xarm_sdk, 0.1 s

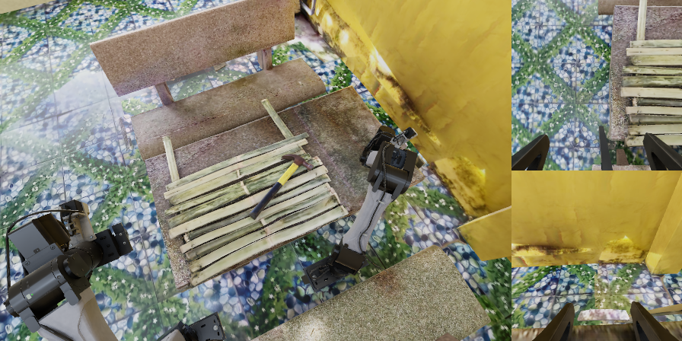R 290 -755 22, -5 -95 -30, -100 6 -1, 56. L 276 306 304, 49 0 -87, 1 -100 1, 92. Camera 17 31 927, 41 -18 -89, -41 -91 0
right.set_servo_cartesian([290.4, -754.6, 22.1, -178.3, -72.3, -94.8])
right.set_gripper_position(522)
left.set_servo_cartesian([276.3, 305.9, 304.3, 179.3, -29.4, 1.0])
left.set_gripper_position(850)

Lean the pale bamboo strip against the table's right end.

right.set_servo_cartesian([289.3, -754.2, 26.1, -176.7, -71.6, -95.8])
right.set_gripper_position(534)
left.set_servo_cartesian([276.2, 305.8, 304.4, 179.3, -29.4, 1.0])
